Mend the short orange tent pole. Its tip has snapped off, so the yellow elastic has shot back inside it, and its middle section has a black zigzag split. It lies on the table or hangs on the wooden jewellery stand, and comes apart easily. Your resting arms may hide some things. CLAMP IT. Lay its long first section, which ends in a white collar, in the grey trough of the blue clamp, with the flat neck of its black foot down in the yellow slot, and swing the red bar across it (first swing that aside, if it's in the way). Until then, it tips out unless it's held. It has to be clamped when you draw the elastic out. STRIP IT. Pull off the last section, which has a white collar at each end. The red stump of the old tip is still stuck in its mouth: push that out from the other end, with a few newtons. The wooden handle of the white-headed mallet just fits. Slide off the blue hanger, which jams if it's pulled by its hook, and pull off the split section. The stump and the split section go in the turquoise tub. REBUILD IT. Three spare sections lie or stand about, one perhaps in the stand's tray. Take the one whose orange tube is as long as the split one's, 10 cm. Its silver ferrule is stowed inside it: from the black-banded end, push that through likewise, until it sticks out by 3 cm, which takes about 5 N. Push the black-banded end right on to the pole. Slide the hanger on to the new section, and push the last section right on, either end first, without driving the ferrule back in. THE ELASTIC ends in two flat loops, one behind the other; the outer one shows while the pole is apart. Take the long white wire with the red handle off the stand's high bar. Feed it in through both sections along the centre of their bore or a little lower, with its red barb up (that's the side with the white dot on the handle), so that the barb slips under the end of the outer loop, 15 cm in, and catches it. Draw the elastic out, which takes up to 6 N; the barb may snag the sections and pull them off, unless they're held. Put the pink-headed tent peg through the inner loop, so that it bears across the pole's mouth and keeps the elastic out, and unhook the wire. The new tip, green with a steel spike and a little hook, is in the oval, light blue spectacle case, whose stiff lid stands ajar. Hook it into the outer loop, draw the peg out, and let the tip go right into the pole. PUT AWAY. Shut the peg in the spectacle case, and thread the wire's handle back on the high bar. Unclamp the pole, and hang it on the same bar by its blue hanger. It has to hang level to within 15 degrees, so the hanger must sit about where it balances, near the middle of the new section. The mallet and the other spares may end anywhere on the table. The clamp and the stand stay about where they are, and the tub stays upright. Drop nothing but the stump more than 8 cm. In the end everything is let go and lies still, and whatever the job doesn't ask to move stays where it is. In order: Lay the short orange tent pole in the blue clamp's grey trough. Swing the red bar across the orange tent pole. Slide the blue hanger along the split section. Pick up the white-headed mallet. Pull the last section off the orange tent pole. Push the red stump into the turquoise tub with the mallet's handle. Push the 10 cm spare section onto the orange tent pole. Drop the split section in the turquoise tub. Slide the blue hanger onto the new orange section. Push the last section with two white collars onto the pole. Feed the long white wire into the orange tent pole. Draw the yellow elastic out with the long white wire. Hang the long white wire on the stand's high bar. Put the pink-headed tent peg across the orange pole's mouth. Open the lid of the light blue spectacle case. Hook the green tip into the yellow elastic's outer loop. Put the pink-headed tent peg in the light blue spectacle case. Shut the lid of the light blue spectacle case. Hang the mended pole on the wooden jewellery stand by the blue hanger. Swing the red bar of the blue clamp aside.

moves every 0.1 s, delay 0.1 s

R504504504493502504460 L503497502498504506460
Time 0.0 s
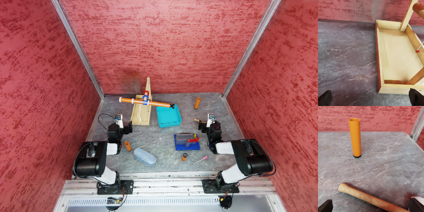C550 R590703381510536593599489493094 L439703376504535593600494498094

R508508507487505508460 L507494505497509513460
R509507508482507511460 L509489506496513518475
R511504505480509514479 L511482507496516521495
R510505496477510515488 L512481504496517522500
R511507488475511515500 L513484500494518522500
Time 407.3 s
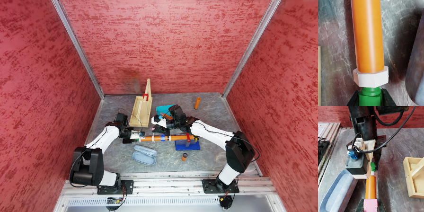C550 R492679346414551497494496600013 L461706347540590518493523403027

L512498496499504494490
L512498496499503494490
L511498496499503494490
L511498496499503494490
L510497496499503494490
L509496495500502494490
L509495495500502494490
L508494494501502495490
L502496495
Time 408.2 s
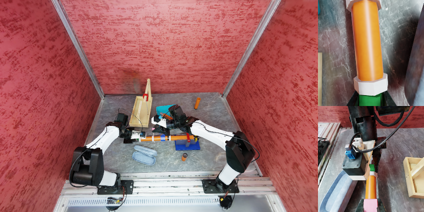C550 R492679346414551497494496600013 L464706347544588518492524403027

L500497495
L499497495
L499497495
L499497495
L499497495
L499497496
L500498496
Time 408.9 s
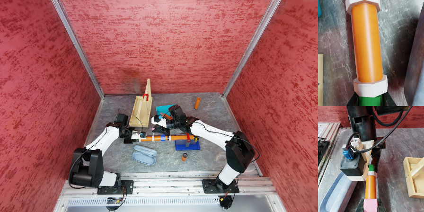C550 R492679346414551497494496600013 L464705346545587519492525403027

L500499497
L498500497
L498500498
L498500498
L498500498
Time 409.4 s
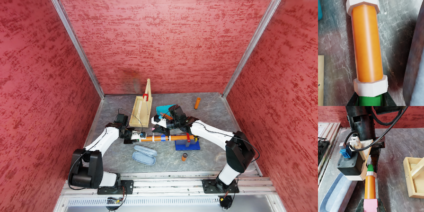C550 R492679346414551497494496600013 L465705346546587519492525403027

L498501499
L499501499
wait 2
L500501500
L502500500500501500490
L503501501
L504500501
L504500501
L503500501
L502500502
L503500502
L502500502500501500516
L502500502500501500516
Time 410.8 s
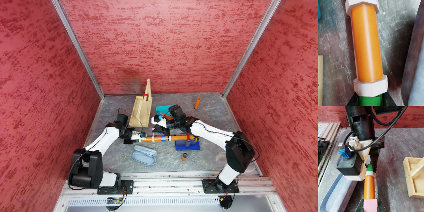C550 R492679346414551497494496600013 L465705346545587518492524403028

L502500502500501500514
L504499503
L505497504
L504496504
L503497504
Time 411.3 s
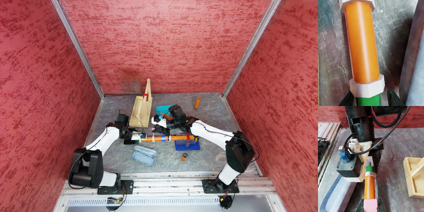C550 R492679346414551497494496600013 L465705345544588517491523403041

L502498503
L502498502
L502498502
L502498501
L502499501
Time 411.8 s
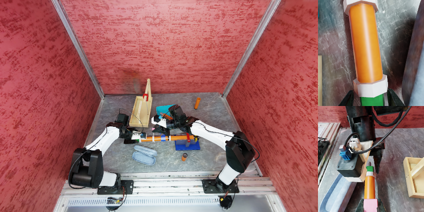C550 R492679346414551497494496600013 L465705346545588518491524403042

hold
hold
hold
hold
L495487498
L490474497
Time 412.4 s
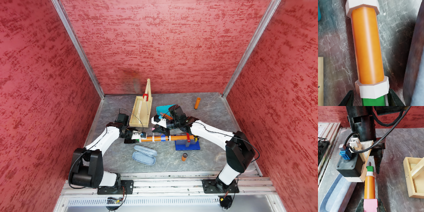C550 R492679346414551497494496600013 L465705346545587518490525404042

L483466499499497500500
L477465498499495500500
R490496498497502496490 L468475501498490500500
R480493495495504492490 L463486504496487500500
R477493494494505491490 L466494504496488500500
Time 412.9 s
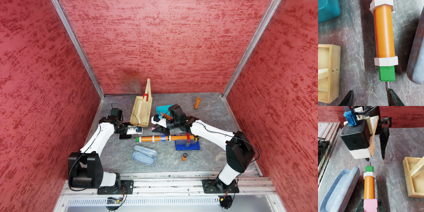C550 R490675347414551498495495600013 L456693350544587523500526404042

R475507491492506487490 L467497507496487499500
R478521491490507482490 L466500510495486499500
R480526493490507481490 L467500511496486499500
R481526489491507480490 L465499513496486499500
R483525487492508479490 L464498513497485499500
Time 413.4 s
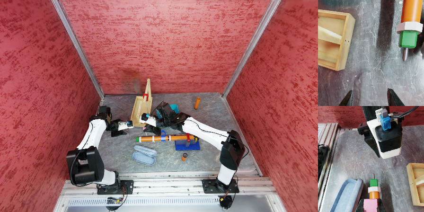C550 R479673343422562499499500600013 L442692356540587529517524404042

R485524487494507480490 L466498512497485499500
R485525482495508477490 L478500506497489499500
R487528477496508474490 L491501500497494499500
R488528472498509472490 L498501497497497499500
R493530468499509471490 L498501497497497499500
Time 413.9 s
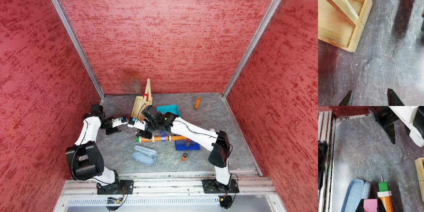C550 R468674334436577502504501600013 L434692359537587533527524407042

R501532466502509469490 L498501497497497499500
R507532468504509469490 L498501497497497499500
R513538473505509469490 L498501496498498499500
R517544477506509469490 L499501497
R521555487504509470490
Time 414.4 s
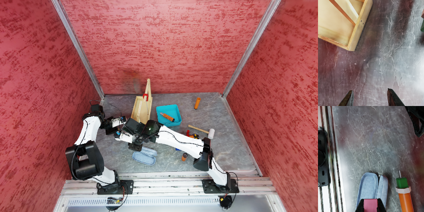C550 R464678320459591510509493599013 L433692359537587532530522407042

R521559495503508472490
R520554500502507476490
R516545502502506481490
R514536503502505485490
R512530501502503487490
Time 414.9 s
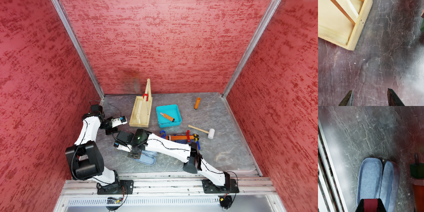C550 R468694319482597515513487598013 L433692359537587532530521407042

R509528500501502489490
R508527499501502490490
R509525499500502490490
R509524499500502491490
R508524498500501491490
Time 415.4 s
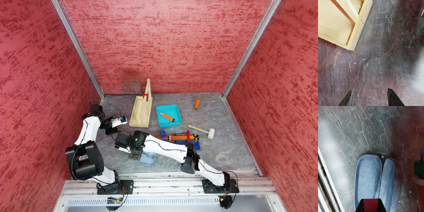C550 R469698319488598516514486598013 L433692358537587532530521407042

R509524498500501491490
R509525498500501490490
R509524497500501491490
R508521497500501492490
R508517497500501493490
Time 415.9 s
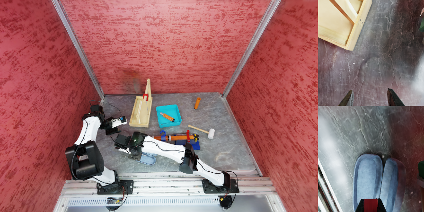C550 R469701319491598516514485598013 L433692358537587532530521407042

R507515498500500493490
R508515498500500493490
R507515498500500493490
R507514498500500494490
R506510498500500496490
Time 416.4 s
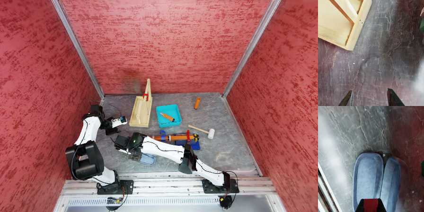C550 R470704319495598516514484598013 L434692358537587532530521407042

R504505499
hold
R497493501
R496491501501500503490
R497492501
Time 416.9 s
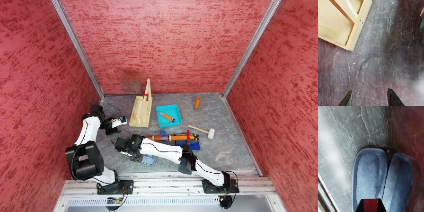C550 R472707319499599516513484598013 L434692358537587532530521407042

R497492501
R498493500
R499495500
R501498500
R502499499
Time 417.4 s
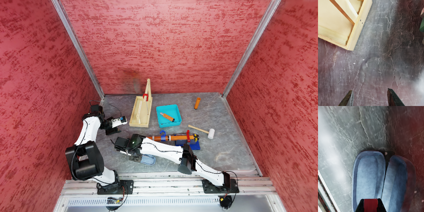C550 R471705319496599517514484598013 L433692358537587532530521407042

R502499499
R502499499
R502499500
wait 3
R500508503499501500490
R499517506
R497524508499502502490
R493525508499502503490
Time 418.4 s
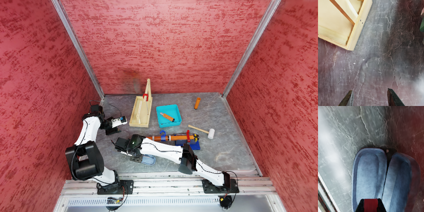C550 R473709319500599516513484598013 L433692358537587532530521407042

R491516508499502505490
R487510509500502507490
R490511507500502505490
R492511506500501504490
R493508505499501504490
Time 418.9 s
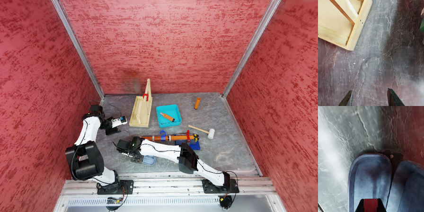C550 R472715320499599516514484598013 L433692358537587532530521407042

R494508505499501503490
R494511505499501503490
R494514505499501503490
R493516505499501503490
R493517505
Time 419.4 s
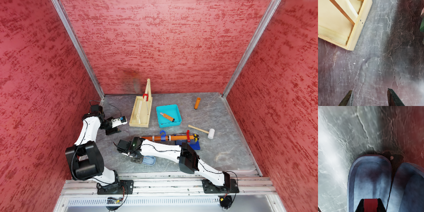C550 R472715320497599517514484598013 L433692358537587532530521407042

R493517505
R493517505
R493517505
R493517505499501502516
R493516505499501502516
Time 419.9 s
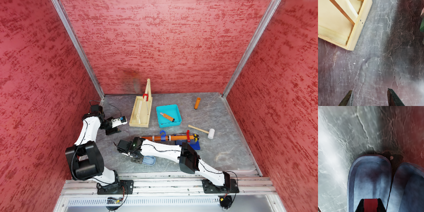C550 R472715320497598517514484598014 L433692358537587532530521407042

R494516505499501501513
R498512503
R501509500
R501503498
R501497498
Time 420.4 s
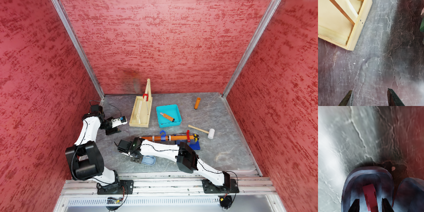C550 R470720321496599516516485598028 L433692358537587532530521407042

R501494498
R502496498
R502496499
R502498499
hold
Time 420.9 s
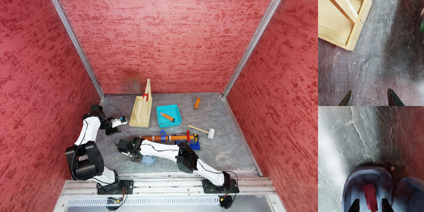C550 R470719321496599516516485598028 L433692358537587532530521407042

hold
hold
R502484498
R502469496500499501500
R502455498500500503500
R503449500500500504500
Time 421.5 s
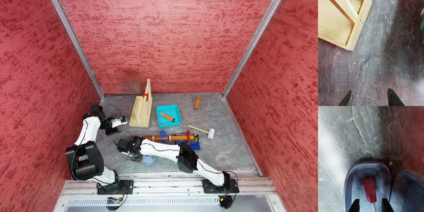C550 R470714321495599516516485598028 L433692358537587532530521407042

R508450503499502508516
R511451506498503512516
R520458509496504518509
R519461514497505525500
R522470512498504530500
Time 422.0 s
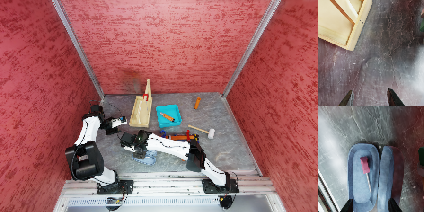C550 R480701322489599512521491597043 L433692358537587532530521407042

R518474509500503533500
R506478506501501529500
R503484504502500529500
R503489504503500528500
R513496501503500526500
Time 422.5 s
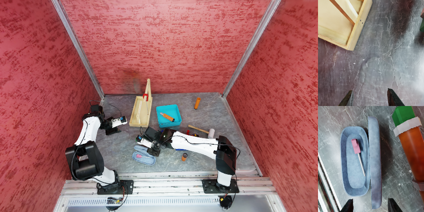C550 R494701323465593510528500596043 L433692358537587532530521407042

R502489504503499522500
R494487506505499522500
R491489507505498520500
R498495505504498517500
R498494506504499515500
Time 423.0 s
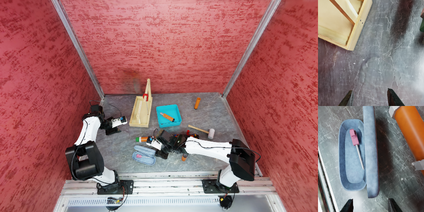C550 R500705322451587510529505596043 L433692358537587532530521407042

R495490506505498515500
R494489505505498514500
R494489505505498513500
R495490505505498512500
R496491504505498512500
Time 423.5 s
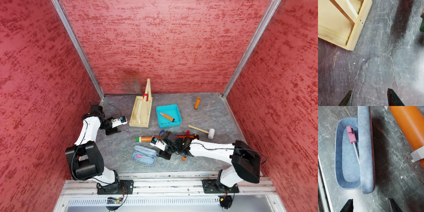C550 R502707323445582512530506595043 L433692358537587532530521407042

R496490504504498511500
R494488504504498509500
R492485504504498508500
R492485503504498507500
R492486503504498507500
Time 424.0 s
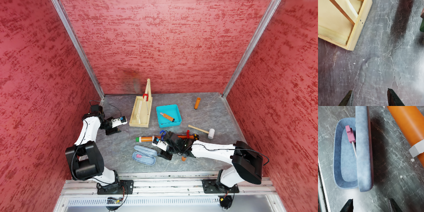C550 R503708323442580512530507595043 L433692358537587532530521407042

R493487503504498507500
R493487503504498507500
R495489502503498505500
R496494502502499503500
R498498501
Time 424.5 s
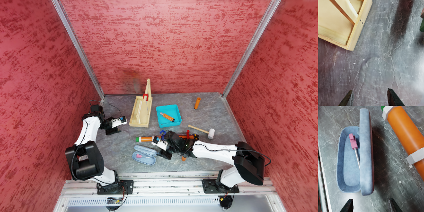C550 R501705324437577513528506596043 L433692358537587532530521407042

hold
hold
hold
hold
R501502500
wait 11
R494508499502499499500
R489513498504498498500
R488514498504498498500
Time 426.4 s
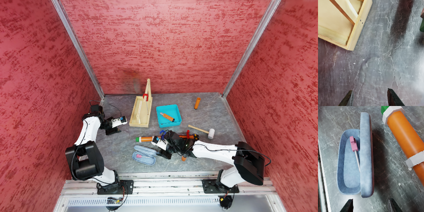C550 R500706324437577514528505596043 L433692358537587532530521407042

R486512500504499500500
R486507503504500501500
R486505504504500502500
R489503503503500502500
R488500503503500502500
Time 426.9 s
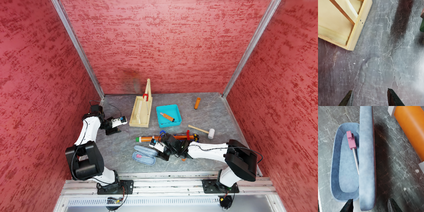C550 R498711324439578514526503596043 L433692358537587532530521407042

R488500504503500502500
R487502503502500502500
R486502504502500502500
R485498504503500503500
R486495504503500504500
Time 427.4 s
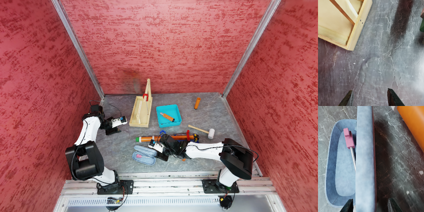C550 R497715324440579514526503596043 L433692358537587532530521407042

R487492503503500504500
R488491503503500504500
R490492502502500503500
R490493502502500503500
R490493502502500503500
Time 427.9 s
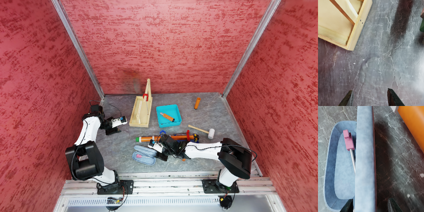C550 R496714324439578514526503597043 L433692358537587532530521407042

R491494502502501502460
R494495502501501502460
R498498502501501501478
R499498501500500501485
R499498501500500501485
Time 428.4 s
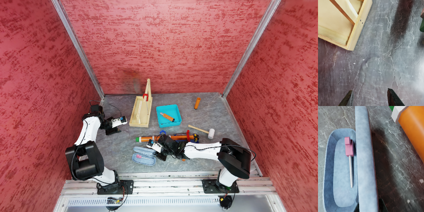C550 R494713325438577516526501597016 L433692358537587532530521407042

R499498501500500501485
R499498501
R499498501
R499498501
R499498501
R499498500
R499498500
R499499500
R499499500
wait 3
R500498502505501498490
R500497504510502497490
R500497505513502496490
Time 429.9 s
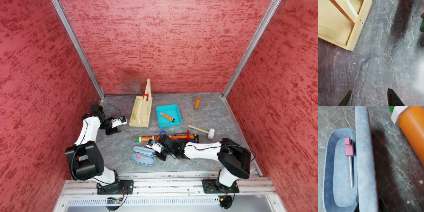C550 R494713325438577518527499596016 L433692358537587532530521407042

R500496504515502496490
R501496504515501496490
R503497504515502496490
R504498504515502496490
R505499504515502496490
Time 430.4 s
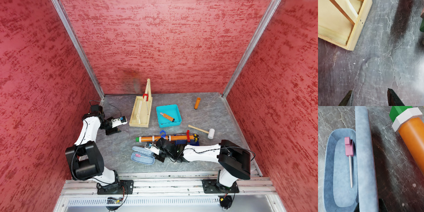C550 R492712325440575528527485595016 L433692358537587532530521407042

R507500504515501496490
R508501504515502496490
R509501504515502495490
R508501504516502495490
R509501504516502494490
